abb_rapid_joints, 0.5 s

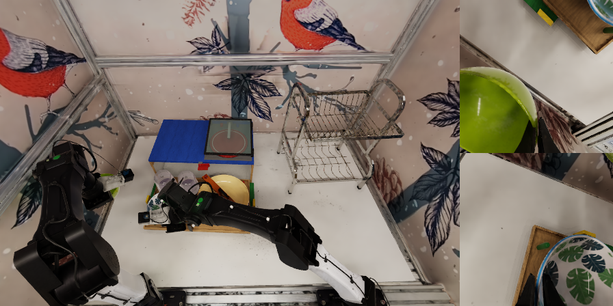R joints 66 142 126 -30 -11 -37, 232 298 102, 9 69 -72, 94 17 29, 7. L joints 32 91 83 -70 0 86, 275 477 180, 16 12 -98, -79 -57 -20, 4. Camera -48 61 797, 64 0 -77, -1 -100 -1
T_ROB_R: MoveAbsJ [66.3,142.3,125.8,-30.1,-11.0,-37.1], vmax, fine, tool0;
T_ROB_R: g_MoveTo 6.7;
T_ROB_L: MoveAbsJ [31.6,90.9,82.5,-69.6,-0.1,86.3], vmax, fine, tool0;
T_ROB_L: g_MoveTo 3.9;

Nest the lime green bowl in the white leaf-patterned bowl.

T_ROB_R: MoveAbsJ [66.4,142.5,123.2,-28.0,-9.7,-36.9], vmax, fine, tool0;
T_ROB_R: g_MoveTo 0.0;
T_ROB_L: g_MoveTo 0.0;
